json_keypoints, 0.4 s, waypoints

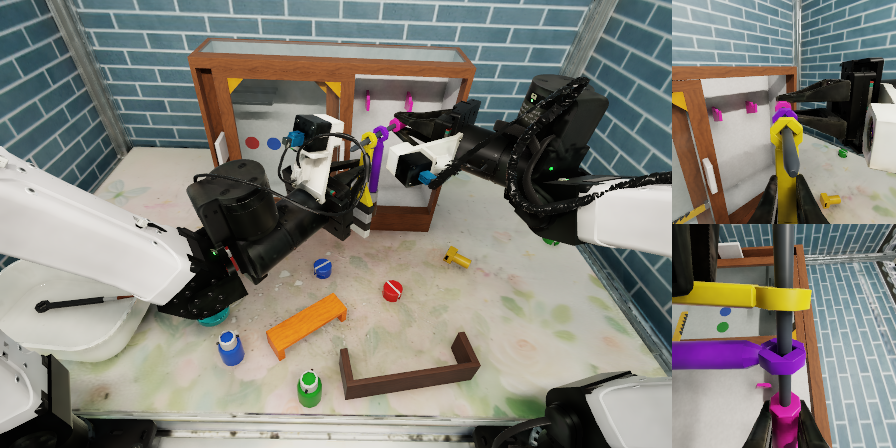R 337 -109 299, 64 77 -1, 3 -2 100, 18. L 272 -48 264, 73 -67 14, -68 -73 0, 15. Camera -118 -12 522, 74 -2 -68, 1 -100 3
{"right": {"points": [260.5, -201.8, 300.0, 336.2, -108.9, 280.1, 337.5, -109.5, 317.7]}, "left": {"points": [184.4, 32.8, 247.1, 259.6, -60.9, 263.6, 283.5, -35.2, 263.5]}}

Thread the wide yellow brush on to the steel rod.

{"right": {"points": [260.5, -201.8, 300.0, 336.5, -109.0, 287.0, 337.3, -109.4, 310.7]}, "left": {"points": [199.8, 19.7, 248.9, 278.7, -69.6, 266.3, 292.5, -55.1, 266.3]}}
